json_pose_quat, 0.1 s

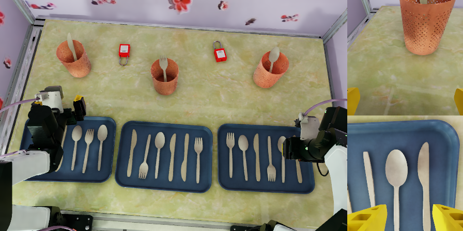R 264 -397 73, 18 -3 -98, 0 -100 3, 46. L 379 351 75, 88 18 -43, 17 -98 -5, 94. Camera 57 -23 879, 34 1 -94, 7 -100 1
{"right": {"position": [0.264, -0.397, 0.073], "rotation": [0.016, 0.996, 0.001, 0.091], "gripper": 0.046}, "left": {"position": [0.379, 0.351, 0.075], "rotation": [0.068, -0.844, -0.060, -0.529], "gripper": 0.094}}

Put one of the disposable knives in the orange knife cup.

{"right": {"position": [0.251, -0.415, 0.088], "rotation": [-0.005, 1.000, 0.026, 0.006]}}
